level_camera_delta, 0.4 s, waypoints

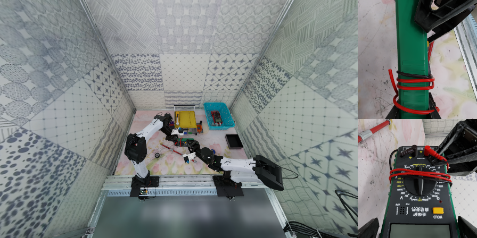R 78 736 339, -63 28 72, -17 -96 22, 92. L -16 728 376, 60 75 -27, -21 -18 -96, 28. Camera 887, 0 77 63, 100 0 0

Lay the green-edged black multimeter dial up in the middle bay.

R486502512501499501501 L500500500500500500472
